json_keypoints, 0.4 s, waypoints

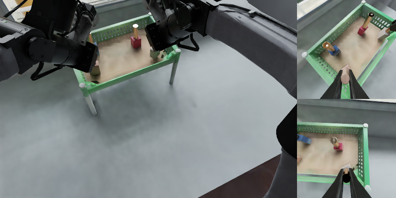R 465 -73 198, 53 26 -81, 45 -90 0, 15. L 412 108 197, 56 -27 -79, -44 -90 0, 17. Camera 21 -6 629, 50 -6 -86, -7 -100 3
{"right": {"points": [401.8, -104.6, 295.2, 457.2, -57.5, 198.2, 472.7, -88.6, 198.2]}, "left": {"points": [344.8, 140.1, 291.4, 403.8, 91.6, 197.0, 419.8, 124.6, 197.2]}}

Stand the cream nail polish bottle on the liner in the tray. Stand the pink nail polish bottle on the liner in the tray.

{"right": {"points": [403.4, -100.4, 284.9, 462.3, -58.2, 188.7, 471.5, -76.0, 188.6]}, "left": {"points": [345.4, 134.0, 283.8, 409.5, 89.6, 192.0, 419.0, 108.1, 192.1]}}
